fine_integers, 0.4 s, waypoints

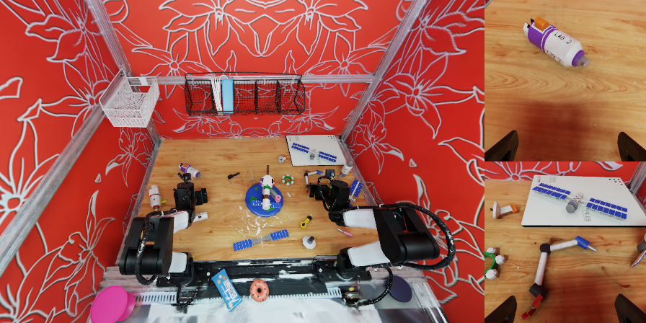R 355 -302 74, 88 -5 -47, -4 -100 5, 94. L 340 311 56, 79 9 -60, 12 -99 1, 94. Camera -148 96 863, 64 -2 -77, -3 -100 1
35494,-30234,7430,26422,-118,15883,9360,34014,31089,5645,-27682,-1784,-13787,9360

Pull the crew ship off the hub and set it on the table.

35494,-30234,7430,26422,-118,15883,9360,35328,30809,7770,-27325,-3119,-15604,5408
